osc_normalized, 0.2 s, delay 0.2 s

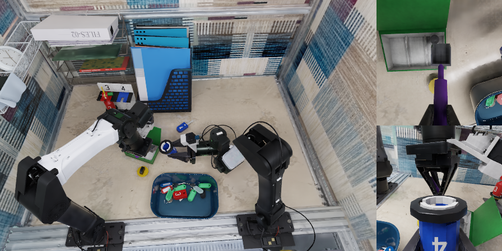R 253 24 137, 0 100 0, 99 0 12, 40. L 254 132 136, 14 -10 -99, -42 -91 3, 16. Camera -148 -19 889, 56 -3 -83, -6 -100 0

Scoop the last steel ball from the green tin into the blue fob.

[0.000, 0.000, 0.000, 0.000, 0.000, 0.000, 1.00, 0.003, 0.000, 0.004, 0.002, -0.004, 0.003, 1.00]
